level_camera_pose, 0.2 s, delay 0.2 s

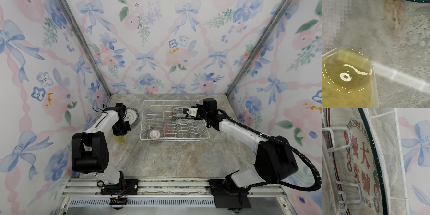R 215 628 484, -33 58 74, 15 -74 65, 30. L -251 715 340, -6 100 -1, 92 6 38, 5. Camera 796, 0 78 62, 100 0 0
R554657371467558574515426565030 L437679335494600499592506538005

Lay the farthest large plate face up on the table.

R552657375466556575516425564030 L437681334494600497592506538000
